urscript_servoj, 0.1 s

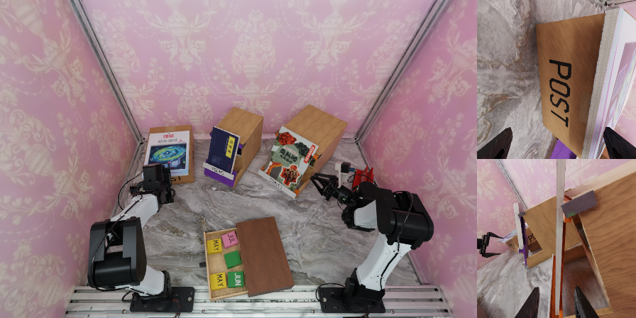R joints -12 109 31 78 -60 25, 396 -239 143, 66 75 -1, 68 -61 -41, 32. L joints 7 87 45 -3 0 -90, 398 356 97, 71 10 -70, 69 8 71, 91. Camera -122 61 885, 63 0 -77, 0 -100 0
servoj([-0.2057, 1.8996, 0.5460, 1.3639, -1.0520, 0.4335]) # right
rq_move(166) # right
servoj([0.1291, 1.5116, 0.7900, -0.0583, -0.0024, -1.5641]) # left
rq_move(0) # left

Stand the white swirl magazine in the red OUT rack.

servoj([-0.2058, 1.8978, 0.5466, 1.3636, -1.0522, 0.4358]) # right
rq_move(164) # right
servoj([0.1315, 1.5051, 0.5987, 0.4609, 0.0161, -1.5637]) # left
rq_move(30) # left
